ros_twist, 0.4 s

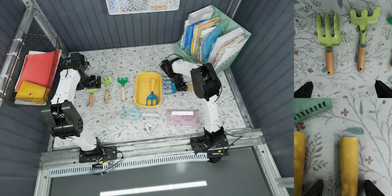R 364 -244 18, 2 -54 -84, -100 -1 -2, 57. L 347 319 140, 23 0 -97, -1 -100 0, 90. Camera -163 38 922, 46 -3 -89, -10 -99 -2

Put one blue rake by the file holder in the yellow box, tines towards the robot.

right_twist: {linear: {x: -0.001, y: -0.001, z: 0.001}, angular: {x: 0.01, y: -0.01, z: 0.00}}
right_gripper: {position: 0.058}
left_twist: {linear: {x: 0.000, y: 0.000, z: 0.000}, angular: {x: 0.00, y: 0.00, z: 0.00}}
left_gripper: {position: 0.090}
